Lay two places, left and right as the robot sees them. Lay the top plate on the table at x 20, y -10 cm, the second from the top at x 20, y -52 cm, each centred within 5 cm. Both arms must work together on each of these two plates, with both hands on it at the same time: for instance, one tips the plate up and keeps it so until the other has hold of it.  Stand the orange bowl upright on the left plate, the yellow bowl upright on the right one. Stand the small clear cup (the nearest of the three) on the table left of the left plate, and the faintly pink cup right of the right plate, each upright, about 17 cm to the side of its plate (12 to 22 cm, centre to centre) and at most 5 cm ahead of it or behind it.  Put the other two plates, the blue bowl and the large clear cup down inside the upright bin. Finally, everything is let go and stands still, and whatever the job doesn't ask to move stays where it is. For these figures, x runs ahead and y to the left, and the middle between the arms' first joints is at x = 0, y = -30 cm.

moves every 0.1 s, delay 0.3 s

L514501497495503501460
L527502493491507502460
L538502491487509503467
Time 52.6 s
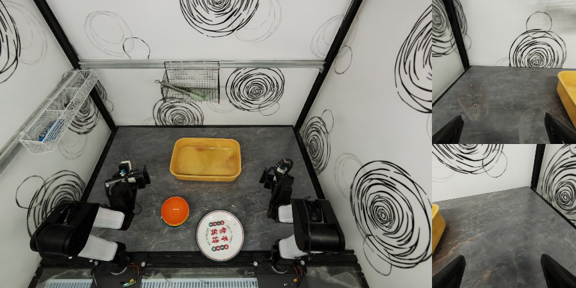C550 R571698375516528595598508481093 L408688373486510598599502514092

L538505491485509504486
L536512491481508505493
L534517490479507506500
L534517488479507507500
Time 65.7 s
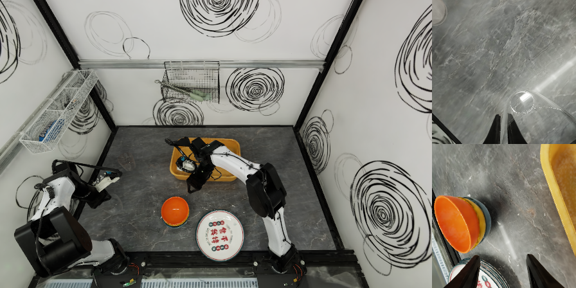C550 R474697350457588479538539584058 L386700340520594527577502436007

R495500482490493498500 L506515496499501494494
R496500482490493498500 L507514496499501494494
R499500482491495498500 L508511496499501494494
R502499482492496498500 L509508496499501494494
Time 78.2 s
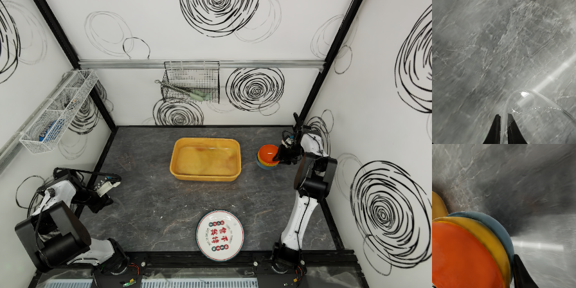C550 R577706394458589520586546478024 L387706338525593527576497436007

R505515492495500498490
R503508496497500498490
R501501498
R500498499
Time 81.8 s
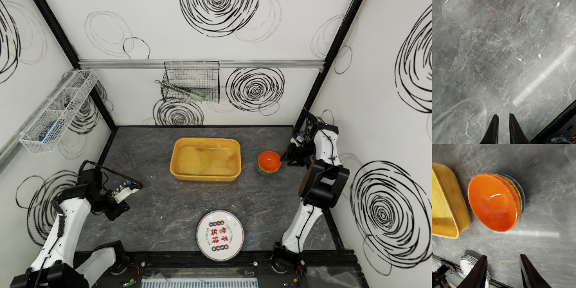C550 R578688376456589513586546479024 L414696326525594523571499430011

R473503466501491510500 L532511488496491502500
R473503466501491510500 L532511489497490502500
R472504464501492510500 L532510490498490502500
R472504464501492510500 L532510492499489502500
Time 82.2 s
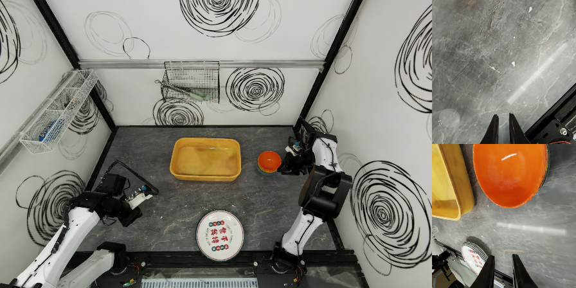C550 R571689365448585509584552485023 L428698320525595518569496428011

R472504464500492510500 L532510493499489502500
R472504464500491510500 L533511494499490502500
R471504464500491511500 L534509495500490502500
R469503462499491511500 L536507496501491501500
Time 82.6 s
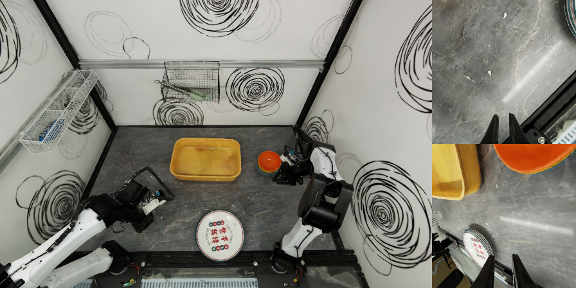C550 R564690354443582506581558491023 L439699316523596516569495428011

R469503461499491511500 L538503498502491500500
R469502460498491512500 L541500499503492498500
R469502459497491512500 L542499499503493498500
R469502459496491512500 L543500497503494498500
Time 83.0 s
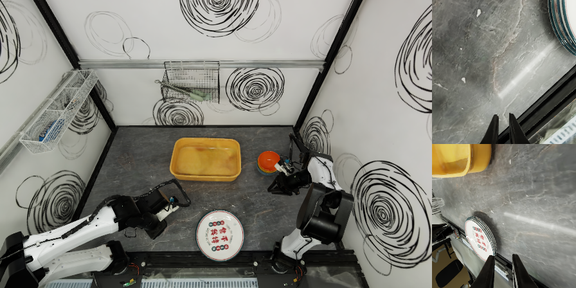C550 R556691342436577502577564499023 L451704310517598510571495429011

R469501458496491512500 L542501496502494498500
R471501460496492512500 L539501496502495498500
R474500463495493511500 L534501498502495498500
R477499468495495510500 L529500499502496499500
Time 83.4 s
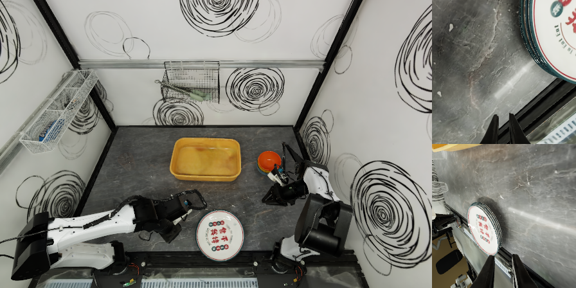C550 R549693330431572497572569506023 L464705307516598509572495430011

R483498477495496509500 L519500500503496499500
R484497480494497508500 L515500500503497499500
R485498481494497508500 L513500500503498499500
R485498480494497507500 L514500501
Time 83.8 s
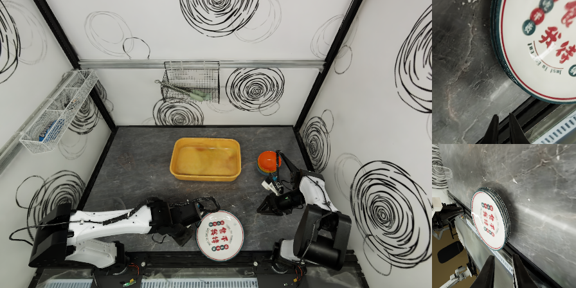C550 R543693322427568493568573511023 L473706305516598508573494432011

R486498481494498507500 L513500501
R487497482493498507500 L512500501
R488498482493498507500 L511500500502499500500
R488498482493498507500 L511500500
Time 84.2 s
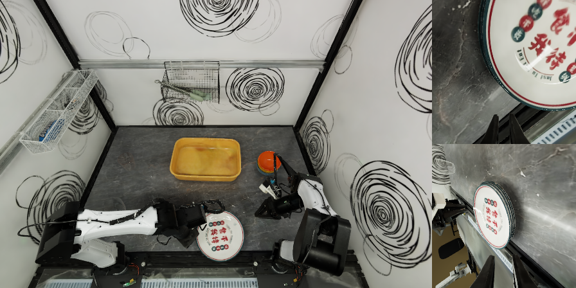C550 R541694319426567492565574513023 L477706304516598509573494432011

R488498483493498506500 L510500500
R490497485493498506500 L507499501
R492496488493499506500 L504499502
R493497489493500505500 L503499502
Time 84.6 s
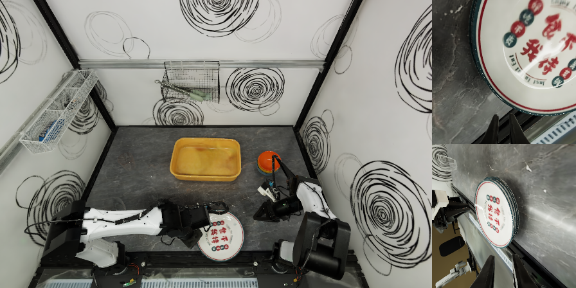C550 R539694316425565490564576514023 L480707303516598508574494433011

R493497490492500505500 L502500502
R493497490492500505500 L501500502
R493497490492500505500 L501500502
R494498491493500504500 L501500502
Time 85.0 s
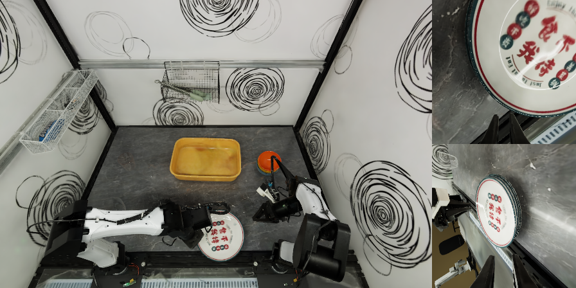C550 R539694316425565490563576515023 L480706303516598508574493433011

R496498494495500503500
R498499497
hold
hold
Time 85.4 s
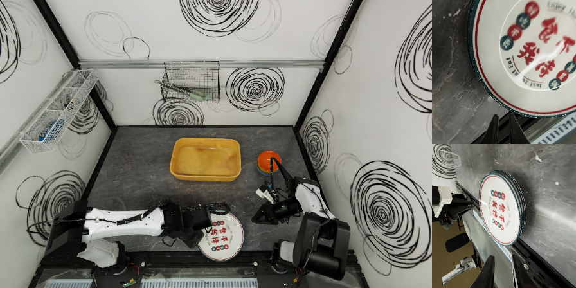C550 R537693314422561487560579511023 L480706303516598510574495433011

hold
hold
L498500498
L496501496
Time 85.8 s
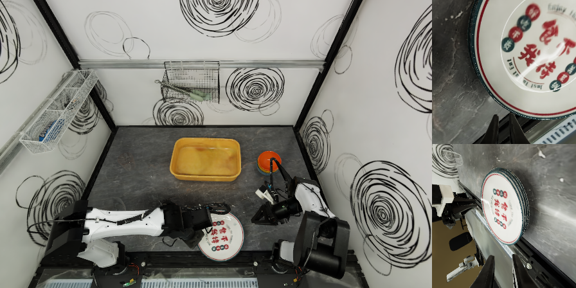C550 R537693313422560486560580510023 L481706304516598511574495433011

L496509496
L496517497
L494518498
L494516498
L496514499
L496512499
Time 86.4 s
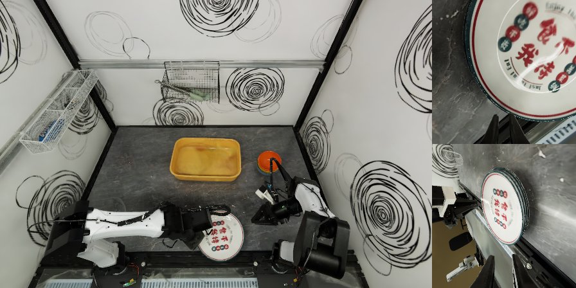C550 R537693313422560486560580510023 L481709303517598511574495433011

L495513499
L498512499
L500512500
L502511500
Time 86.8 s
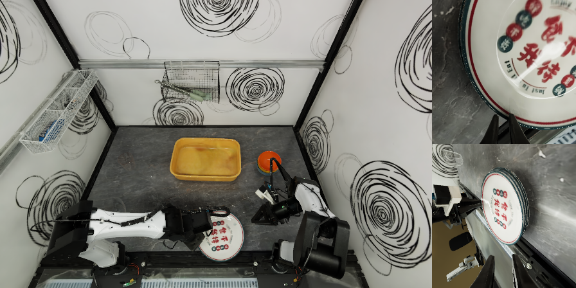C550 R537693313422560486560580510023 L481711303518598511574494433011

L503510500
L504509500
L504509500
L504508499
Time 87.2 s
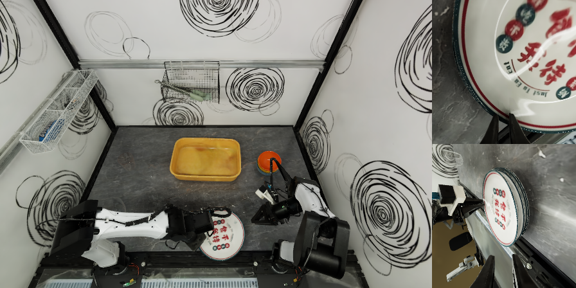C550 R537693313422560486560580510023 L483713303518598511574494433011

L502507499
L500506498
L499506498
L499506498
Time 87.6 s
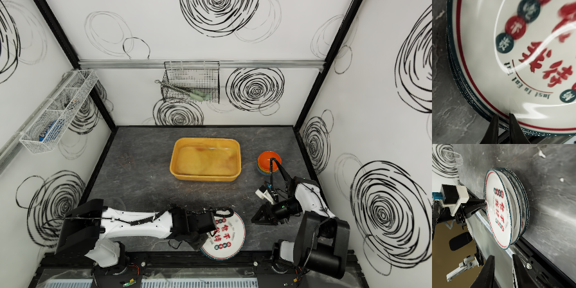C550 R537693313422560486560580510023 L484714304517598511574495433011

L499506499
L499506498
L498505498
L497505498
L496505498
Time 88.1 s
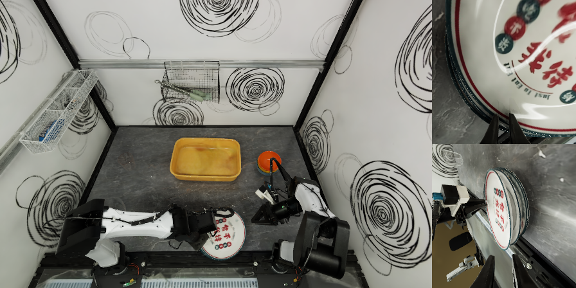C550 R537693313422560486560580510023 L485714304517598512574495433011

L496504498
L496504498
L495504498
L495504498
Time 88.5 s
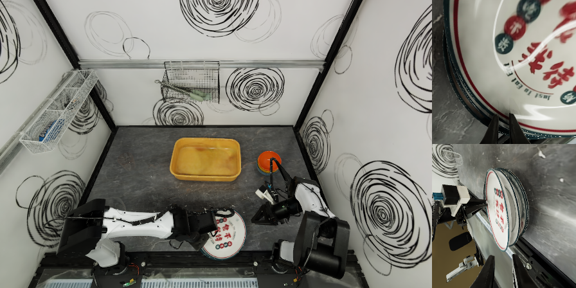C550 R537693313422560486560580510023 L485714304518598512574495433011

R496506500 L495504498
R491512499 L495503498
R487517500 L495503498
R486517503 L495503498
R483512507502504501500 L495503498
